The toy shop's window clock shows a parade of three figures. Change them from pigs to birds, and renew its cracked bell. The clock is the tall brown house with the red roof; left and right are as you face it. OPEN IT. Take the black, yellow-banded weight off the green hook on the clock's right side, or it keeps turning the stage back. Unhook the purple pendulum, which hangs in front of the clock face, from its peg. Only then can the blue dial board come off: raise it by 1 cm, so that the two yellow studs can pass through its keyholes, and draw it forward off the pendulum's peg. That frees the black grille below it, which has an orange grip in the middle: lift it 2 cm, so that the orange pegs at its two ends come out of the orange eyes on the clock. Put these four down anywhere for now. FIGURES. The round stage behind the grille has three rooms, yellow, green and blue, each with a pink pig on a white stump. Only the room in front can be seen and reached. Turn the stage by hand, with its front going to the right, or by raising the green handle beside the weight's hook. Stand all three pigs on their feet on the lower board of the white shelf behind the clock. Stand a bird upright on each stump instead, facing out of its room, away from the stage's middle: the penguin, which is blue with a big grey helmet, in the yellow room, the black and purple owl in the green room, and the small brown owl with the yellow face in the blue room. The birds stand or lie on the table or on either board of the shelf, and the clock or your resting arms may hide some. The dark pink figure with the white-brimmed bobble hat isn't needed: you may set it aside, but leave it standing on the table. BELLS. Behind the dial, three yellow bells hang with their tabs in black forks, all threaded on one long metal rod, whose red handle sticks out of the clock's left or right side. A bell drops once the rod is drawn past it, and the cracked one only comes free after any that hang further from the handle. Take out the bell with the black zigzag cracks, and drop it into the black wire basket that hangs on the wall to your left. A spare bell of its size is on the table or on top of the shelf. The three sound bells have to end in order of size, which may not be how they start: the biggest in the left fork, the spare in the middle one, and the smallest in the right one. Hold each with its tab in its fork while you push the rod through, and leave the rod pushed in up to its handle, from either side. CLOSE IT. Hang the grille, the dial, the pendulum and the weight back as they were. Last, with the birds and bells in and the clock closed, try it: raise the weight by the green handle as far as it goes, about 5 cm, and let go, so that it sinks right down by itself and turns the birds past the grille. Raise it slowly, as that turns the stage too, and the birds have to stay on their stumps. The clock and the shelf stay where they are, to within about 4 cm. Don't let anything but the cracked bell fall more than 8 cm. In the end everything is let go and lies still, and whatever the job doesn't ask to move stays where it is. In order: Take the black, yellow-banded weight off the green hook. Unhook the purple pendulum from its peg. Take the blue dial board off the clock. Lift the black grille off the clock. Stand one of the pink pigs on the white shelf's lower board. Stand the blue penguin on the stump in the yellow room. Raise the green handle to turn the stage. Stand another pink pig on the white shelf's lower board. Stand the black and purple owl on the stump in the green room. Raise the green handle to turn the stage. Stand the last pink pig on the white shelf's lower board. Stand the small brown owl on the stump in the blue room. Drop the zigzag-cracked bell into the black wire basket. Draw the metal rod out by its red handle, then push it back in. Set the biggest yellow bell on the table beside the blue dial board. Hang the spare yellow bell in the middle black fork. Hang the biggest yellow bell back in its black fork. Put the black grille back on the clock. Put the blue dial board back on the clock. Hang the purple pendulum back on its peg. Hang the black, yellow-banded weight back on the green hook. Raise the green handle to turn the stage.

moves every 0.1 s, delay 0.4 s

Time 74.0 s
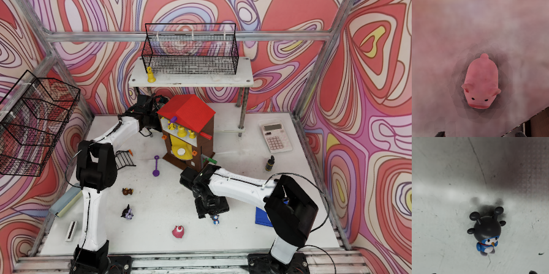C551 R508706322508600495597494523058 L453695428534573559587501450046

L500504500
L500503500
L500503500
L500503501
L500502501
L500502501
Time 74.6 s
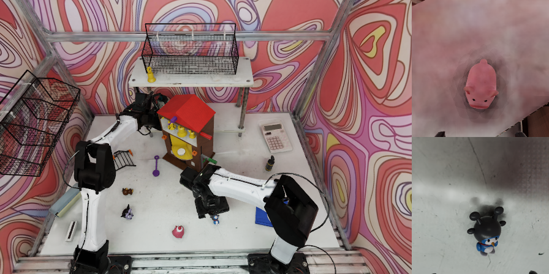C551 R508706322508600495597494523058 L453692427535572560586501449046

L500502501
L500502501
L500502501
L500502501
L500503501
L500504500
L500504500
L500505500
R505496513507499502500 L493503490501499499500
R510492526513499505500 L485502481502499498500
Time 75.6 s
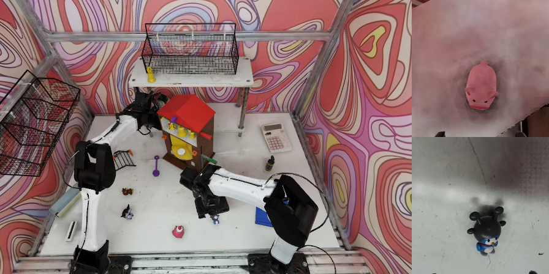C551 R508706322508600495597494523058 L453692428535572560586501449046

R518484548525498509500 L475497468505499497500
R523475565534497512500 L470476465511499495500
R524471578540495513500 L470457465518500494500
R523471584542494512500 L471451466521501493500
R522474587541494510500 L479455463523503492500
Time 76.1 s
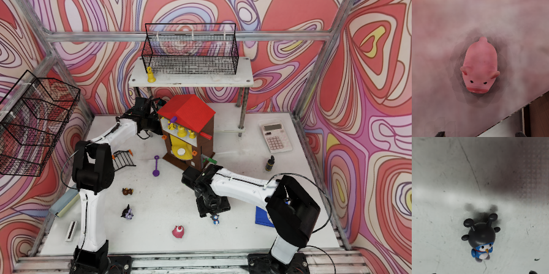C551 R510706325506600499597494522058 L450699423534576556587498450046

R520474589541494509500 L486463459523503491500
R518473591540495508500 L500465458526504489500
R517471592539496508500 L509462458529505487500
R515469593538496508500 L519457462531505486500
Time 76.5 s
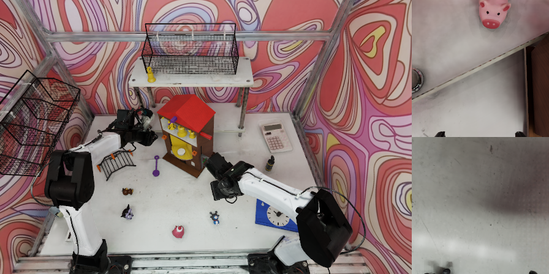C551 R521701344495595531598499520058 L438696408535570562588498453046

R514472592537496507500 L525454464532504485500
R515473590536495507500 L532455475528504486500
R515470588537495507500 L539459482523504488500
R516465587538496507500 L536467498518502491500
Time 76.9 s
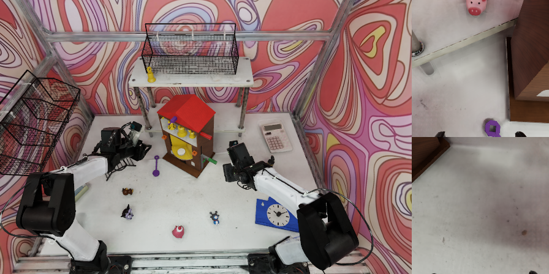C551 R532699368490581559598499518058 L436692392542555572587498451046

R515457589539496507500 L528476508513500493500
R510450580538496507500 L513484510509497495500
R508449568535496506500 L504490508505496497500
R501454543527496504500 L501487505505497498500
